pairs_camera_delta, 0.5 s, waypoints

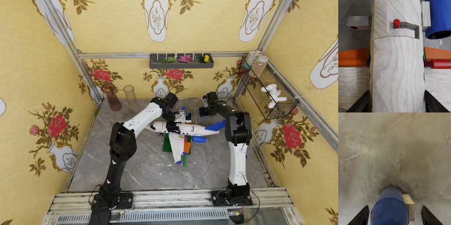R 272 5 1052, -7 20 98, 99 -12 9, 69. L 60 90 828, 52 59 62, -12 77 -63, 68. Camera 849, 0 -64 -77

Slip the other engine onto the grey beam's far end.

R: position x=-3 y=-12 z=+0 rotation rx=+2.0 ry=-0.4 rz=+0.3 grip=-40 | L: position x=-2 y=+1 z=+1 rotation rx=+0.0 ry=-0.1 rz=+0.2 grip=-14
